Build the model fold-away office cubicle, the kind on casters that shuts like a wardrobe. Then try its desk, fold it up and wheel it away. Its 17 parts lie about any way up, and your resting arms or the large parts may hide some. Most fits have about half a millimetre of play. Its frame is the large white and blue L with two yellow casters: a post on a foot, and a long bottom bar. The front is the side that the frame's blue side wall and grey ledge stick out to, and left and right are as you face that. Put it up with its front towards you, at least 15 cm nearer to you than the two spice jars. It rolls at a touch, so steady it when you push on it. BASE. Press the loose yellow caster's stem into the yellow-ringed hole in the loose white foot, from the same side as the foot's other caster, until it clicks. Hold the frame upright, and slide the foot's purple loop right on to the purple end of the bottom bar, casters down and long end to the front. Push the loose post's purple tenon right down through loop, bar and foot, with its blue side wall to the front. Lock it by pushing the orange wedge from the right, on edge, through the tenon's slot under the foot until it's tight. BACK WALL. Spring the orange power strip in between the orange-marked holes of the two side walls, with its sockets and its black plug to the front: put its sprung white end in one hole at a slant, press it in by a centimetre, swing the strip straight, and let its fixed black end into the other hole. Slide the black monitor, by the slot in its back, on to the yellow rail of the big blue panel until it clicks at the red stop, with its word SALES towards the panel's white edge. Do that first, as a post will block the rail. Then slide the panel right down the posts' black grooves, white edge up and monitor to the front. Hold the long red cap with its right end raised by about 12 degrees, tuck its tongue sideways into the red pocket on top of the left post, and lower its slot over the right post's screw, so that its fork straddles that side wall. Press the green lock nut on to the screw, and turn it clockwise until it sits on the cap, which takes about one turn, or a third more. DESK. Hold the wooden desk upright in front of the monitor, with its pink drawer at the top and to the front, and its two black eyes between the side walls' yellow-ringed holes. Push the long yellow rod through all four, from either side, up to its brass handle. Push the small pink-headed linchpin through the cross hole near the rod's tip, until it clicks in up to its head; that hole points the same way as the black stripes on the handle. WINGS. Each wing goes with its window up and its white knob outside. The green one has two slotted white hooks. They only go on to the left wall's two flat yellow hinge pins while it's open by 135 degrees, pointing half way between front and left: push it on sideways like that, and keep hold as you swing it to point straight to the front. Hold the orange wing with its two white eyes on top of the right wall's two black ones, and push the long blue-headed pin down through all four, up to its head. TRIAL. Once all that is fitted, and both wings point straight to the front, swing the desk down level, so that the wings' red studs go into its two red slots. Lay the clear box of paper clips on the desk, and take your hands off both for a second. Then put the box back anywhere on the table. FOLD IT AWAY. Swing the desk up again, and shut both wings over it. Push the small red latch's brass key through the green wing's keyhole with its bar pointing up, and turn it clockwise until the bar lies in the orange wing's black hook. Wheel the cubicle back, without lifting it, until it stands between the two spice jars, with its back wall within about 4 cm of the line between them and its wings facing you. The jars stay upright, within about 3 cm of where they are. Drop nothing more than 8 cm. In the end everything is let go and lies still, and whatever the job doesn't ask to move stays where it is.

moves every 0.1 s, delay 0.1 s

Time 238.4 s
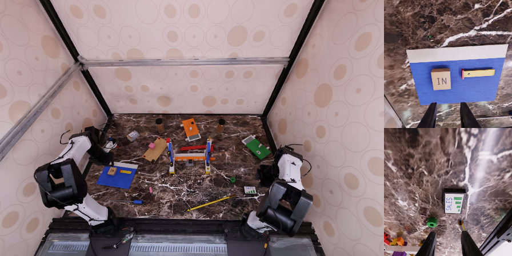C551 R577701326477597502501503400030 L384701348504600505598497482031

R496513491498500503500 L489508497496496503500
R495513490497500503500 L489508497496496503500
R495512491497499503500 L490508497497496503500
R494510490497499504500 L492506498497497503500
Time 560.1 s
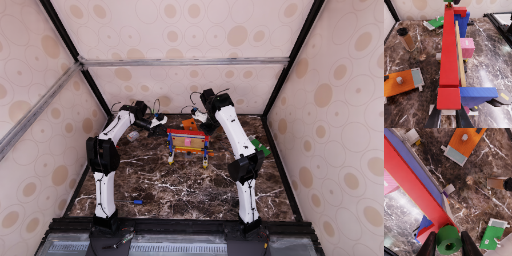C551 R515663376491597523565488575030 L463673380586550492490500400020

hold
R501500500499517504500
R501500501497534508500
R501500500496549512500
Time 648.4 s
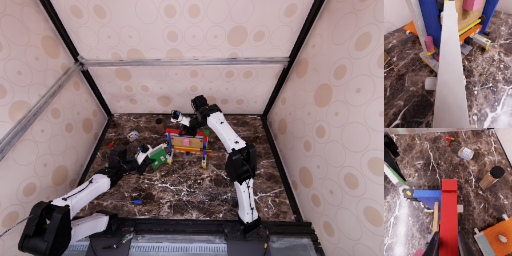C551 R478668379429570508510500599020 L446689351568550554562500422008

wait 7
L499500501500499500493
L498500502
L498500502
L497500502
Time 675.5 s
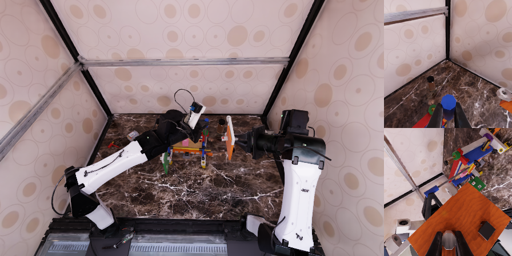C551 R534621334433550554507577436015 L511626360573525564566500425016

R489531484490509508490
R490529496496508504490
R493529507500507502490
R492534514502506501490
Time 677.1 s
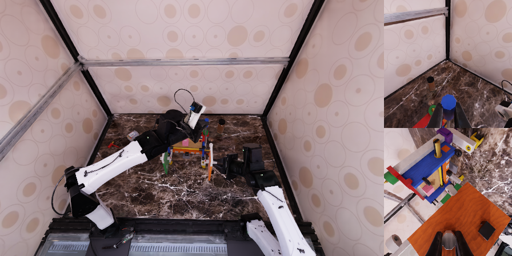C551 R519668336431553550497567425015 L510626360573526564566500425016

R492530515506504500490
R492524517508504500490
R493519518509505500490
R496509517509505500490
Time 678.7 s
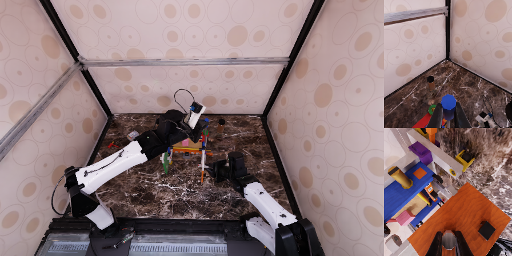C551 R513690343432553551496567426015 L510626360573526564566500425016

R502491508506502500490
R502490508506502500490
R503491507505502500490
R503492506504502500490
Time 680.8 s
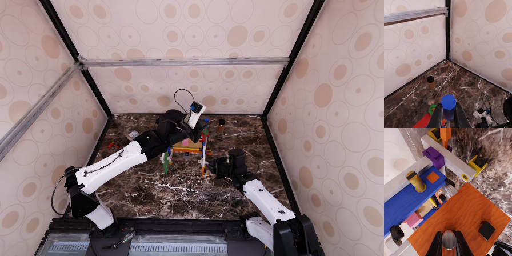C551 R514688348434551555494570429015 L510626359573526564566500425016

R498496503
R498496503
R498496503
R498497503
R499497502
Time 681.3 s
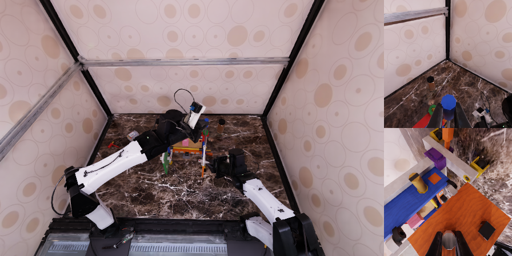C551 R514688348434551555495570429015 L510626359573526564566500425016

hold
hold
hold
hold
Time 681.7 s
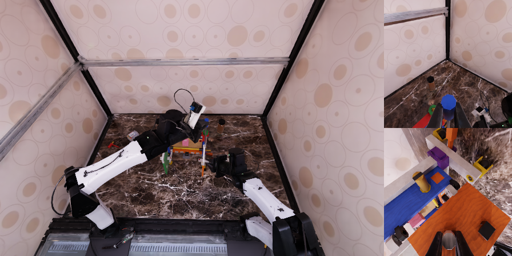C551 R514687349433550555495571430015 L510626359573526564566500425016

hold
hold
R499502500
R499503500
R499503500
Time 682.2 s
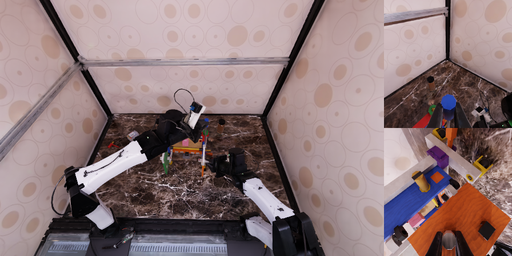C551 R514687349433550555495571429015 L510626359573526564566500425016

R499503500
R499503499
R499503499
R499503498
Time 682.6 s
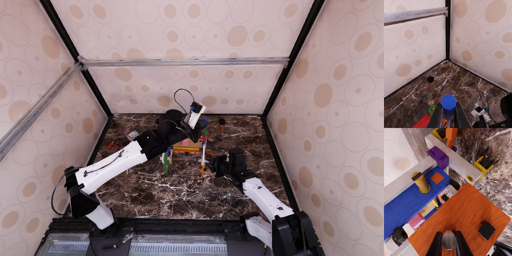C551 R514687349433550555495571430015 L510626359573526564566500425016

R500504498
R500504498
R500504498
R500504498
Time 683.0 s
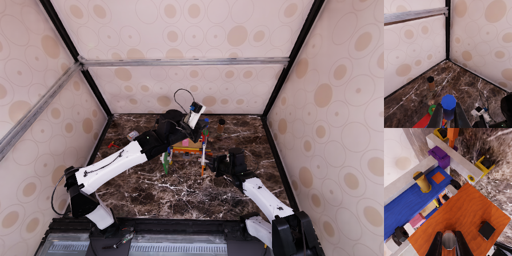C551 R514687349433550555495571430015 L510626359573526564566500425016

R500505498
R501505498
R501504498
R501503499
hold
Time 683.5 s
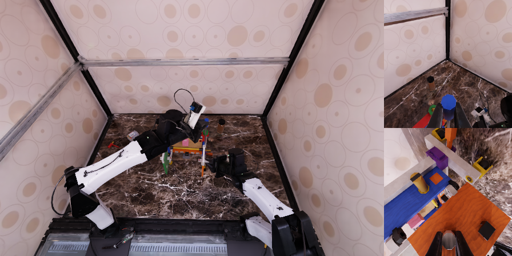C551 R514688349433550555495571430015 L510626359573526564566500425016

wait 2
L500502500
L499504500
L499506499500500501490
L499509499
L500513500
L501517500
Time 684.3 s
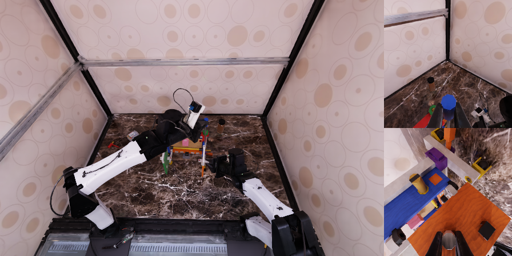C551 R514688349433550555495571429015 L510625359573525564566500425016

L502518500
L502517500
L501512501
L501509501
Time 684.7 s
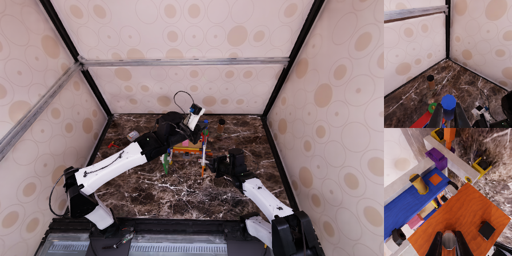C551 R514688349433550555495571429015 L510628359573526564566500425016

L501507500
L501508500
L500508500
L500509500
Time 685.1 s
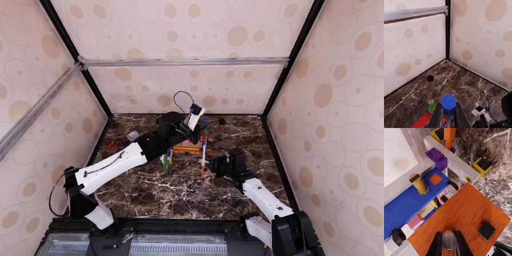C551 R514688349433550555495571429015 L510628359573525564566500425016

L501508500
L501505500
hold
hold
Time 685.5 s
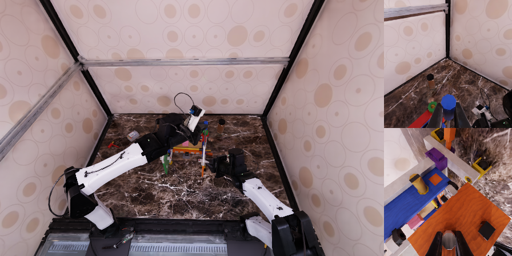C551 R514688349433550555495571429015 L510630359573526564566500425016

hold
L500504500
L500507501
L500509501
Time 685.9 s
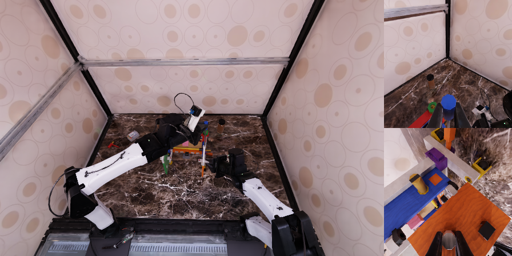C551 R514688349433550555495571429015 L510631359573526564566500425016

L500508500
L501506500
L500507500
L500507500
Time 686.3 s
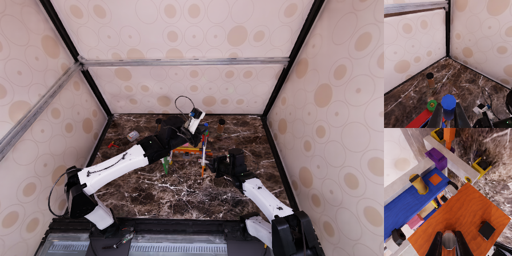C551 R514688349433550555495571429015 L510634360572526564566501425016

L500507500
L500506500
L499507500
L500509500
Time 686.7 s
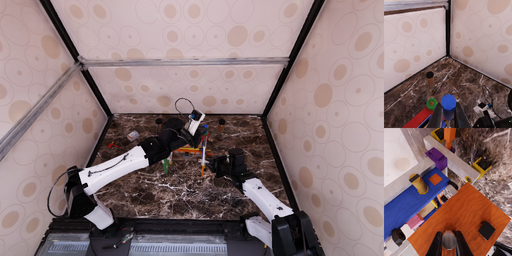C551 R514688349433550555495571430015 L510636359573526564566501425016

L501512500
L501513501
L501513501
L501509501
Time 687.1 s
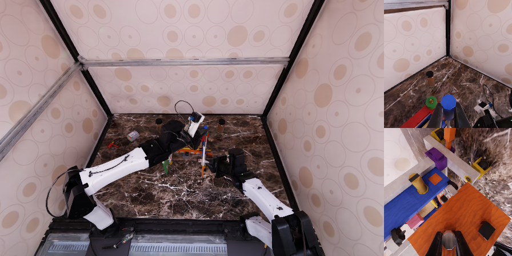C551 R514688349433550555495571430015 L510638359573525564566501425016

L501506501
L501504501
L501504501
L501504501
L501504501
L501504501
L501504501
L501504501
L501504500
L501504500
L501504500
L501503501
L501503501
L501503500
L501503500
L501503500
L501502500
L500502500
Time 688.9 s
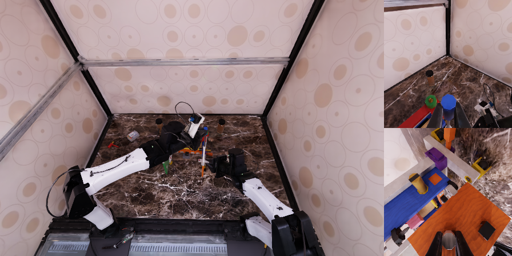C551 R514688349433550555495571430015 L510640359573526564566501425016

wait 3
L500503500
L500506500
L500509500
L500510500
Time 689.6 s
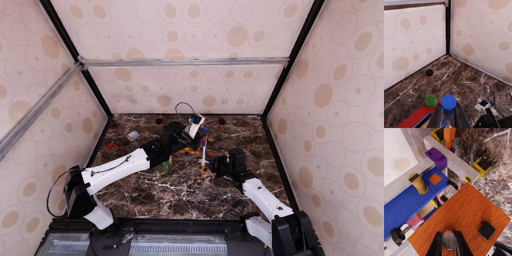C551 R514688349433550555495571430015 L510641359572526564566501425016

L500509500
L500509500
L500509500
L501509500
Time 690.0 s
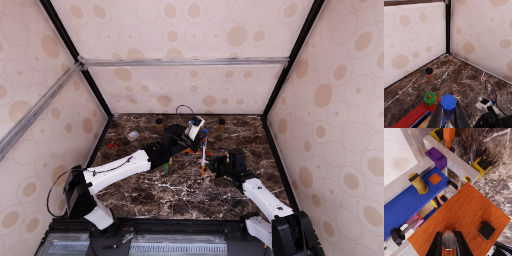C551 R514688349433550555495571429015 L510644359572526564566501425016

L501509500
L501510501
L500510501
L501509501
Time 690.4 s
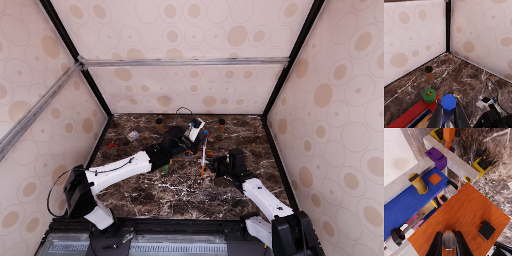C551 R514688349433550555495571429015 L510648359572527564566501425016

L501508500
L501509500
L501508500
L500508501
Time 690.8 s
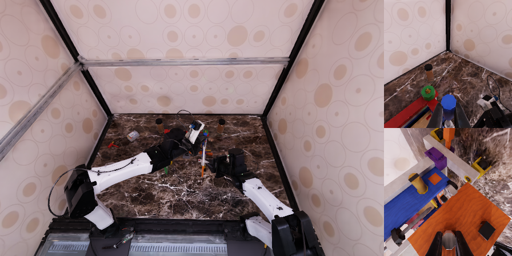C551 R514688349433550555495571429015 L510651359572527564566501425016

L501508501
L501508500
L501508500
L501507500
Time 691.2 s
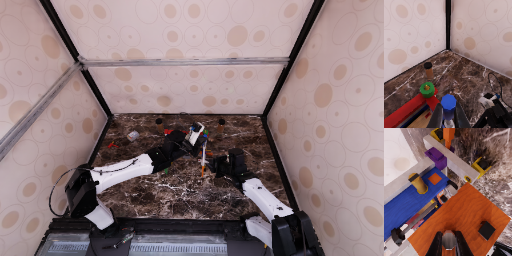C551 R514688349433550555495571429015 L510654359572527564566501425016

L501507501
L501508501
L501508501
L501507500
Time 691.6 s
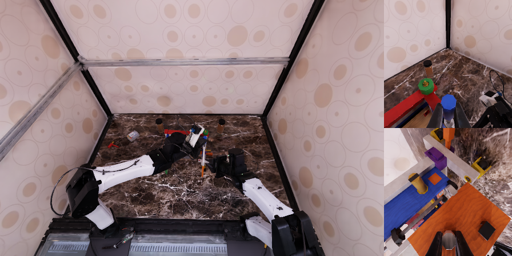C551 R514688349433550555495571429015 L510657360572527564566501425016

L501503500
hold
L501498500
L500497500
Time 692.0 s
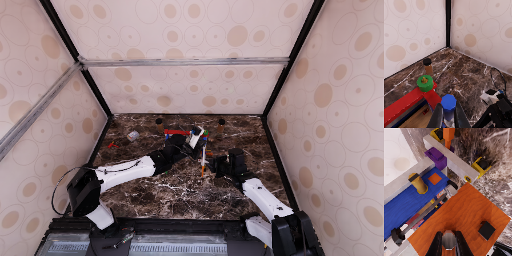C551 R514688349433550555495571429015 L510659360572527564566501425016

L500497500
L500497501
L501497500
L501497500
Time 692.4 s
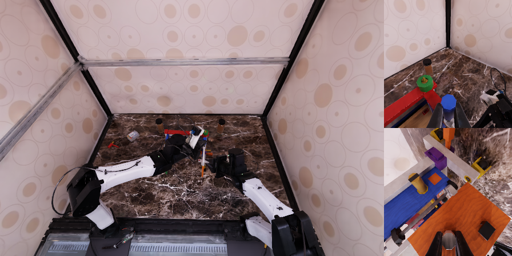C551 R514688349433550555495571430015 L510658360572527564566501425016

L501497500
L500497500
L500497500
L500497500
L500498500
L500498500
hold
L500501500
L500503500501501499490
L500505500
L500507500
L500509500
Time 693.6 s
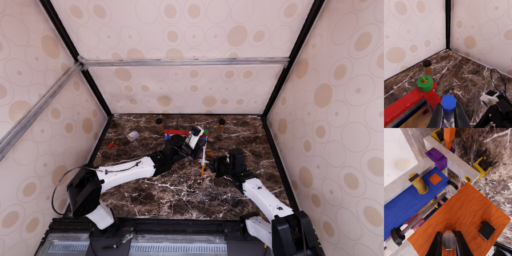C551 R514688349434550555495571430015 L510658360573524564566500425016

L500511500
L500513500
L501514500
L501516500
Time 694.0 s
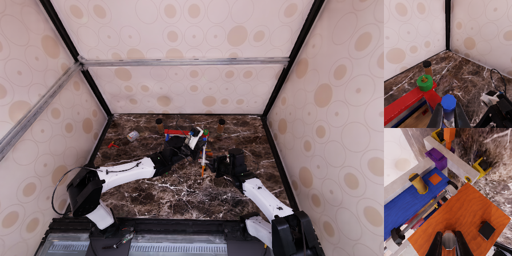C551 R514688349434550555495571430015 L510659359573523564566500425016

L501517501
L501519500498500502490
L501521500497500503490
L500521500497500504490
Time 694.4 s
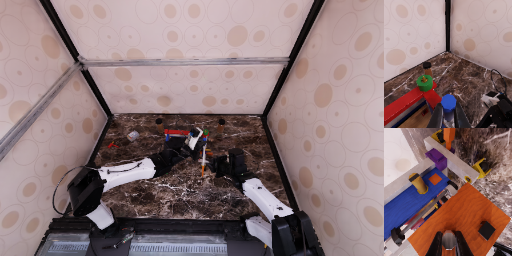C551 R514688349434550556495571430015 L510659360574520565566500425016

L500500500500500500490
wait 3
L500500500
L500499500
hold
L501499500
L501499501499500501490
L501499501498500502490
L501499501
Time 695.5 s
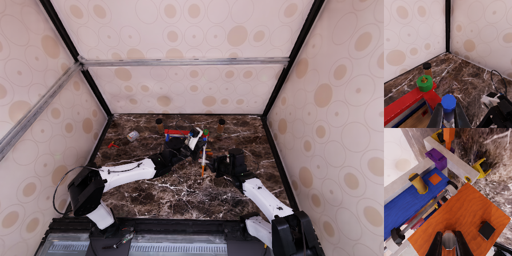C551 R514688349434550556495571430015 L510659360574520565566500425016

L501499501498500502490
L501499501
hold
hold
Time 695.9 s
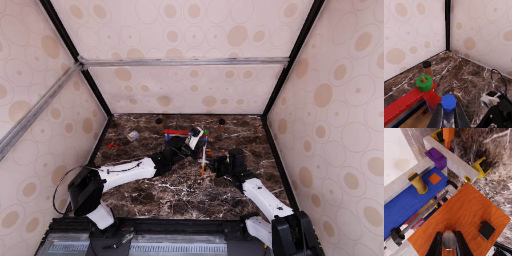C551 R514688349434550555495571429015 L510659360573523564566501425016

hold
hold
hold
hold
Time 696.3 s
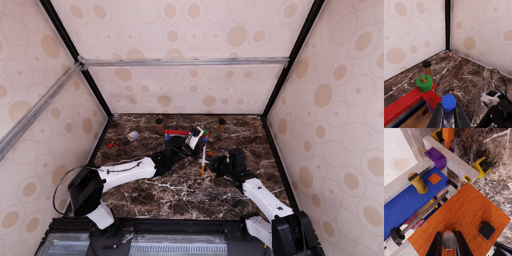C551 R514688349434550555495571429015 L511659360573523564566501425016

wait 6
L500501501
L500502501
L500504501
L500506501
L500508501
L500509501
L500511500
L499513500
